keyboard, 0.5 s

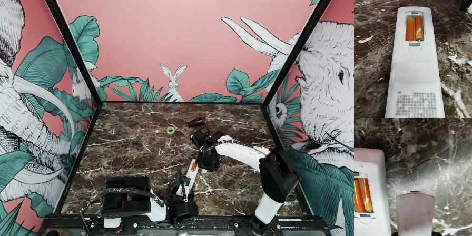R 146 821 362, -1 100 -2, 93 0 -37, 23. L 56 874 289, 34 50 80, 92 -2 -39, 48. Camera 889, 1 77 64, 100 -1 0

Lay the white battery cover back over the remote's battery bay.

R> a32 f8 w18 k2 e1 j1 x5 L> x15
